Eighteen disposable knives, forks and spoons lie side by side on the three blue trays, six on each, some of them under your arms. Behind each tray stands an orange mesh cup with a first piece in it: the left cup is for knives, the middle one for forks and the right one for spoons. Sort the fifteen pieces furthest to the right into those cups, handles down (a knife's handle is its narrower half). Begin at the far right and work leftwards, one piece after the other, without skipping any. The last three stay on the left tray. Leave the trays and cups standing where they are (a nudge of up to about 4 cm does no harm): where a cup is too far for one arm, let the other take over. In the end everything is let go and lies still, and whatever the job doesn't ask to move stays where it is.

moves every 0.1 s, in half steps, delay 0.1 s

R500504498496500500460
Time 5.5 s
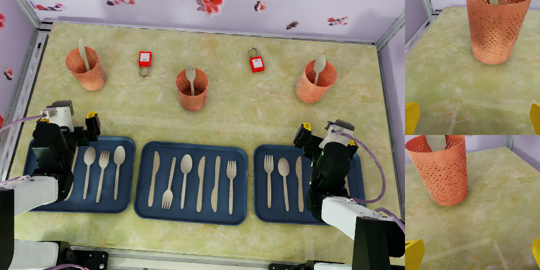C570 R590701321533540586593503463094 L413705339490543590599504510094

R501506494492498501460
R502518480478494502470
R503526468464490505491
R504522457456486506495
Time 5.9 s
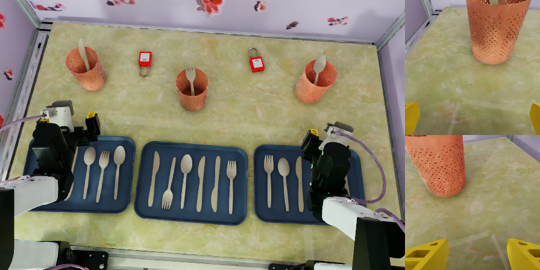C570 R590704318532547582593501463048 L413705339490543590599504510094

R500520456452482506500
R496520450448478507500
R491526441445476509500
R488526433445476511500
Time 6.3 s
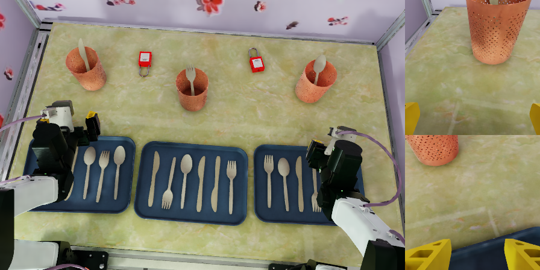C570 R592707312526565571595497468046 L413705339490543590599504510094

R483526427447474511500
R496500436451476510500
R509476447457480508500
R505472443457480508500
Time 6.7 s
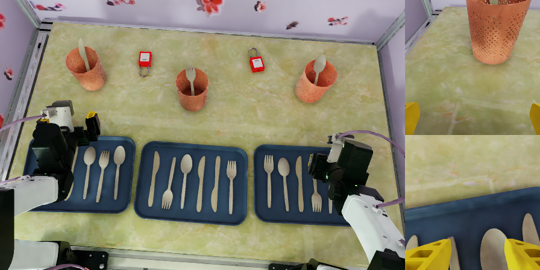C570 R592711303517582555597495476046 L413705339490543590599504510094

R490486429455476510500
R482496409447472513500
R485492405443474515500
R505468421445476513500
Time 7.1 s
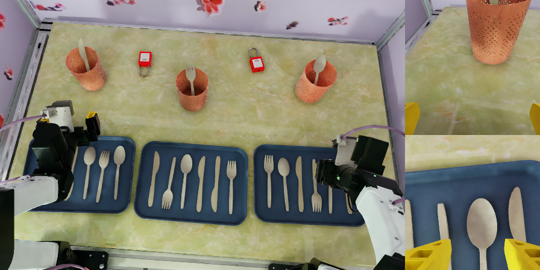C570 R594708295510593535599495486046 L413705339490543590599504510094

R520456434447480513500
R533458447449484515500
R540460454451486512500
R529472467463488511500
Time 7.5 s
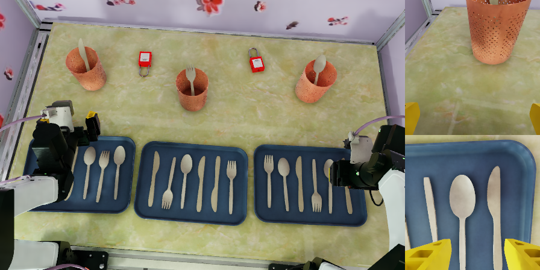C570 R601701291505598517600497492046 L413705339490543590599504510094

R518480478473492508500
R508488481482494506500
R507490487486496503500
R509490491490498501500
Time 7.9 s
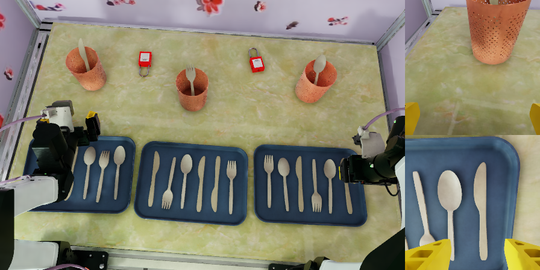C570 R605699292501600509600499494046 L413705339490543590599504510094

R512490495490498501500
R511492493492500501500
R511492493492500501500
R512492495492500501500
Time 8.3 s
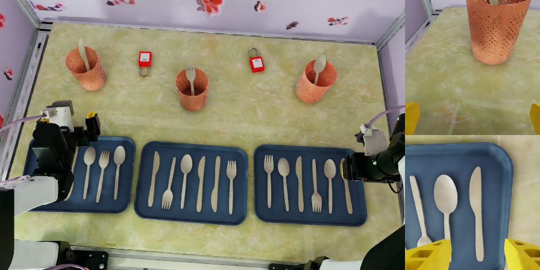C570 R607698293502600509600499494046 L413705339490543590599504510094

R508492495492498501500
R505492491492498501500
R501494486490498501500
R501494486490498501500
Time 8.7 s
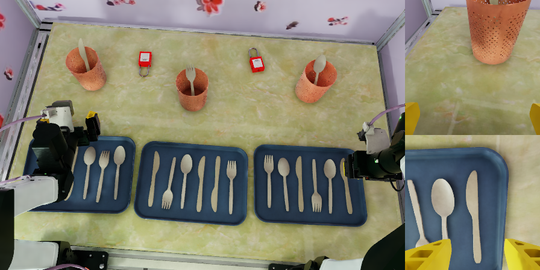C570 R608698294502600509600499493046 L413705339490543590599504510094

R501494486490498501500
R501494486492498503500
R501496488492498503500
R499498488494498503500
R497500494
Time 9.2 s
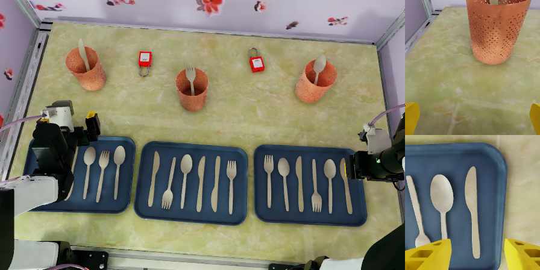C570 R608697293501600507600499494046 L413705339490543590599504510094

R498500496
hold
hold
hold
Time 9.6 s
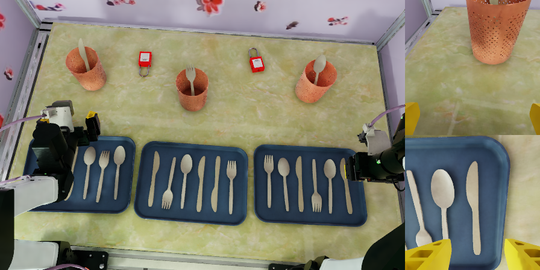C570 R608698292501600505600500494046 L413705339490543590599504510094

hold
R501510484506500499481
R499522464510500499481
R496534452516500499490
R492532453522498496500
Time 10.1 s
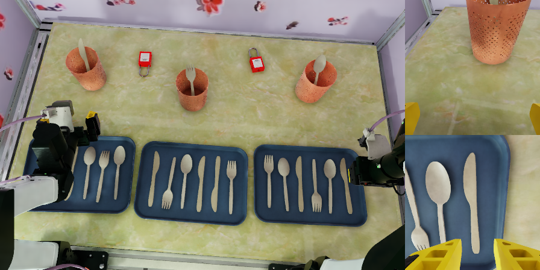C570 R608700288500600504600500493028 L413705339490543590599504510094

R496528474528496495500
R497530486532494495500
R498534496532494497500
R496534500532494497500
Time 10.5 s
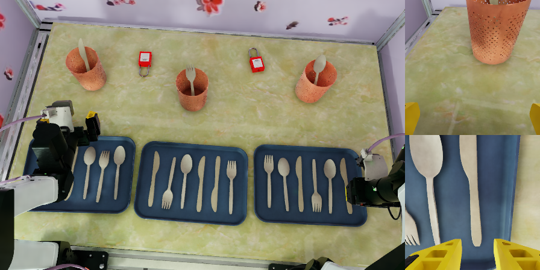C570 R607706279501600509600500493028 L413705339490543590599504510094

R497532510532494497500
R497532516532494497500
R500520522528494495500
R500516524524494496500
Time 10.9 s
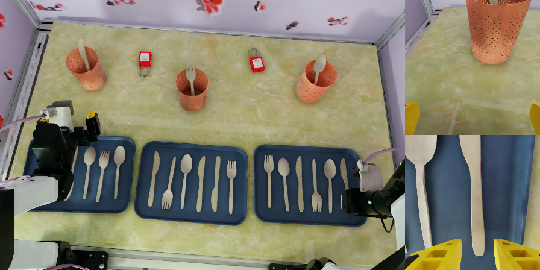C570 R607713276500599516600501494028 L413705339490543590599504510094

R500514524522496496500
R498512518518496498500
R495514514514498499500
R495512512512498499500
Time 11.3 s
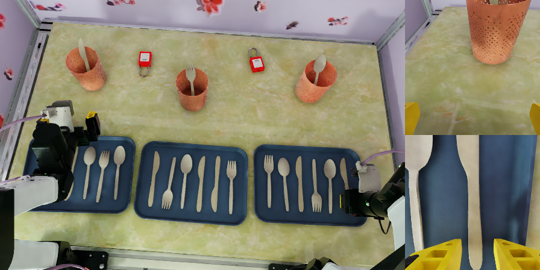C570 R608715277502598521600499495028 L413705339490543590599504510094

R493516511510498501500
R491518509510498503500
R489520507508498503500
R486522503508498503500
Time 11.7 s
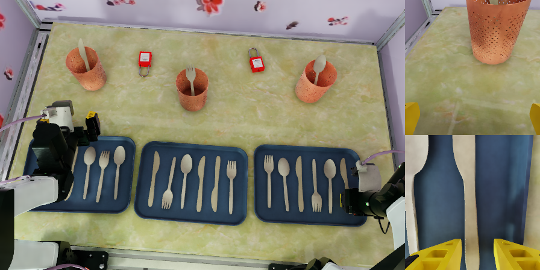C570 R608715278503597522600498495028 L413705339490543590599504510094

R486520501508498503500
R486520501508498503500
R486516503508498503500
R488516503508500503500
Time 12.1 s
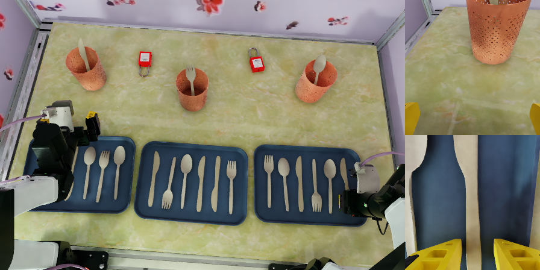C570 R608717277502597522600499496028 L413705339490543590599504510094

R486516503508500503500
R486516503508498501500
R488516503508498501500
R488516503506498501500
R488516503508498501500
R488516503508498501500
R488516503508498501500
R486516503508498501500
R488516503506500501500
R486516503506498501500
R488516503508500501500
R488512503508500501472
R490510503506500501472
R490512501506500501489
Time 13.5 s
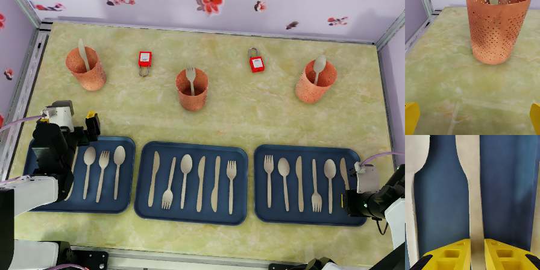C570 R607717278502597524600499496011 L413705339490543590599504510094

R490512501504500502489
R492498503504500502489
R493484507
R495464507
R497442508506500501490
R497430508508500499490
R495432507508500499490
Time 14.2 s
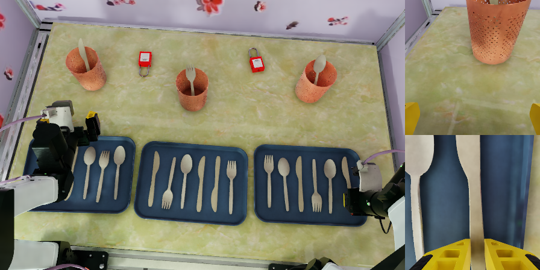C570 R608713278502597523600499496011 L413705339490543590599504510094

R488456501
R488476499
R488488499
R492488505
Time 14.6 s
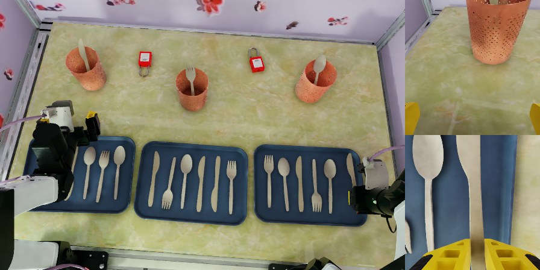C570 R608707278502597523600499496011 L413705339490543590599504510094

R495486509508500499490
R495486509508500499490
R497488508508500499490
R497492506506500499490
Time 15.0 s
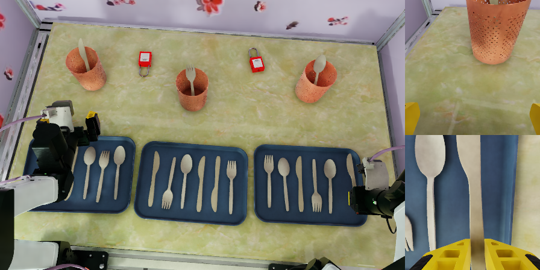C570 R608706278502597524600499496011 L413705339490543590599504510094

R496496504
R496500504
hold
hold
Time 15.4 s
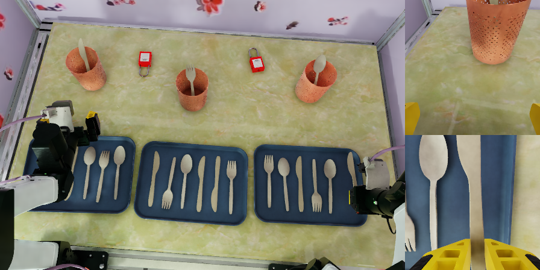C570 R607706278502597526600499496011 L413705339490543590599504510094

hold
hold
R492500503500498502490 L510498499502506496464
R484498505503496506490 L520494498501512492464
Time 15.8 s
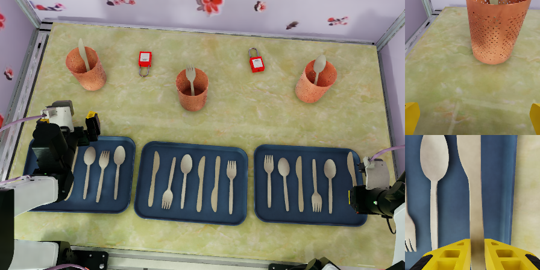C570 R607706279502597526600499496011 L413705339490543590599504509094

R459492512505486512490 L542486496505526484480
R440484520508480517490 L562478492506536475500
R424480523508474523490 L573468487507544469500
R420476523510472525490 L577462481509546465500
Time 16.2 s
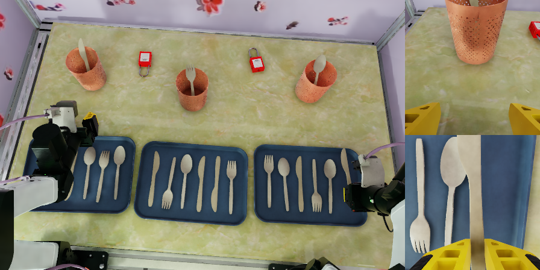C570 R602704281496596529600504502011 L419704339503542590600498498058

R420472525510470525490 L576462477509548463500
R420468527514470525490 L578464473507550461500
R420464529514468525490 L578456473507550461500
R422464529516468525490 L578444473511552461500
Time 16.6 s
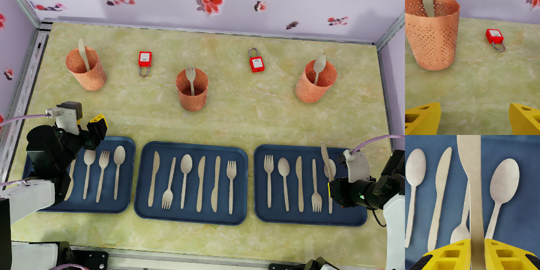C570 R592702285482593532598514514011 L428700337526538589596484479058

R422462531516466523490 L578436471513552463500
R422464531516466521490 L574430469515552463500
R422464531516466521490 L572422469517552462500
R422464531516466521490 L568416472517552462500
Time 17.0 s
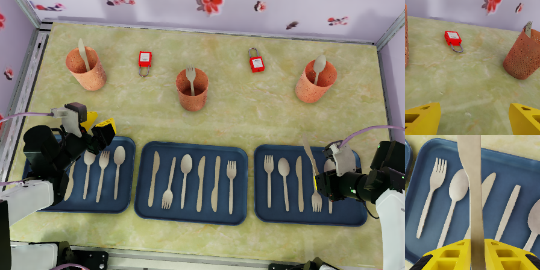C570 R580698290466587535592523531011 L441695333555530578583467455058

R422466531516466521490 L566414472517552464500
R422468531514466521490 L564414474517554466500
R422470531514466523490 L564414478515556467500
R424472531514466523490 L566420478511556469500
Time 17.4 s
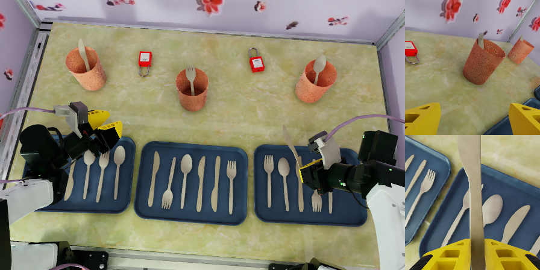C570 R568693295453581535584528547011 L451686328575516564564457436058

R424472531514464523490 L566422470509558471500
R423470533516464521490 L565422464510560473500
R423470535516464521490 L569424462510562477500
R423470537518466520490 L569426462508562481500
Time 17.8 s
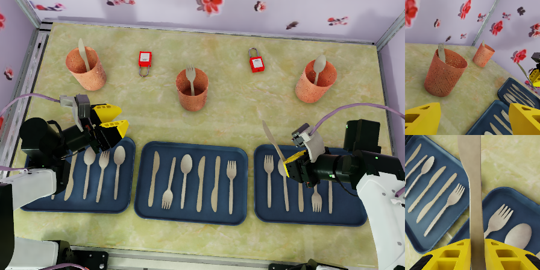C570 R557689299440574530572534561011 L459677325590502544539451422058

R425470537518466522490 L574432471513556487500
R425470537520466522490 L575440481517550490500
R423470537520466524490 L572450498528536494500
R421470537520464524490 L569456512538522495500
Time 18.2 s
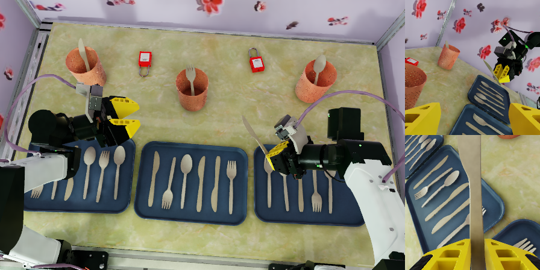C570 R545685303429566524558536573011 L471668321598494518513455412058

R421470537520464524490 L564456500536516495500
R421470537520466524490 L561454488532514493500
R421470533520466524490 L549460484524510494500
R420470531520466524490 L537464487520506494500
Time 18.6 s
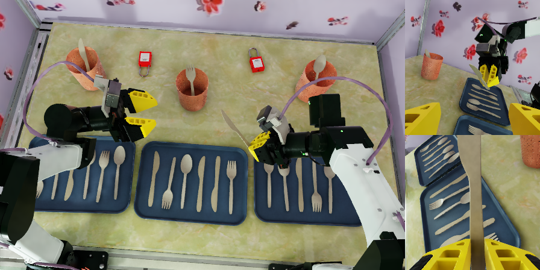C570 R533681307420557515542536583011 L481662319599490504501468405058

R420470531520466524490 L520474498514502495500
R420472531520466526490 L510476505510498495500
R422472529520468526490 L505478510510496495500
R428476527518470524490 L505482510506496495500
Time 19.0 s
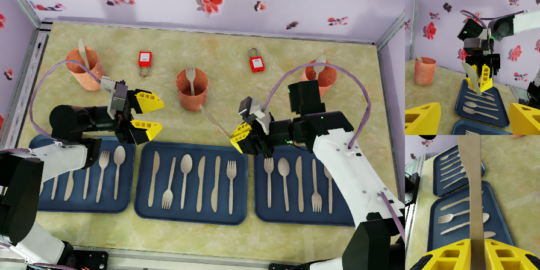C570 R522677311413548506525533591011 L484661317599489500497473404058

R444480521516476521490 L505482510506496495500
R452488522514480517490 L505482510506496497500
R458498522511484513490 L505486508
R460502522509486509490 L505492506
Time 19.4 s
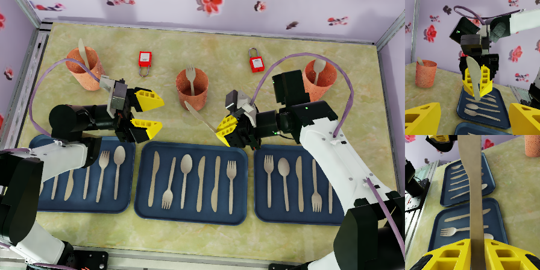C570 R513673314409541500513530595011 L484659318599488501498475403058

R466506519509486507490 L502496504
R469504517507488507490 L500496502
R473506516507490507490
R475510514505490506490
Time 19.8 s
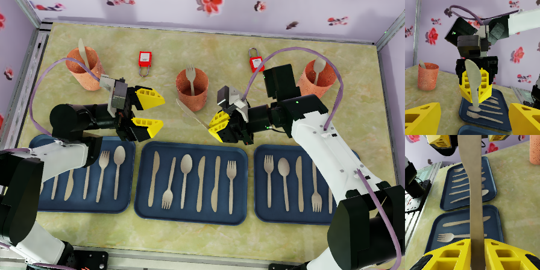C570 R509673316408540497508528596011 L485659318599488502499476403058

R473510514505490506490
R475508516507490505490 L500496498
R481510510504492504490 L500496498
R487510509504494504490
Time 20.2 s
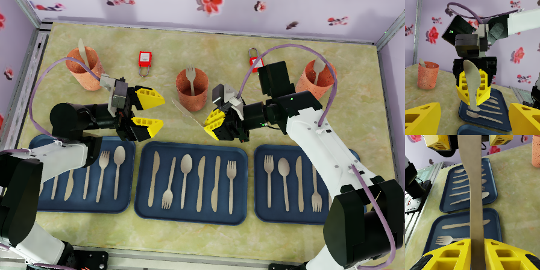C570 R507673317408539495506527596011 L485659318599488502499475403058

R489512507502494504490
R491512507502494504490
R491512507502494504490
R491512507502494504490
R490510505
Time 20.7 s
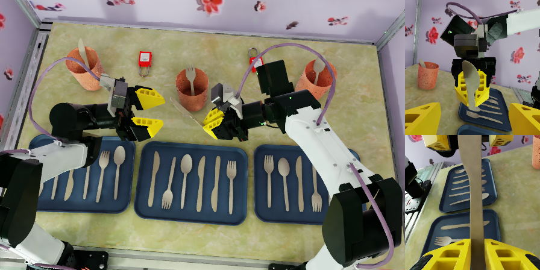C570 R506673318408539494505526596011 L485659318599488502499475403058

R494504503
R496498502
R498496502
hold
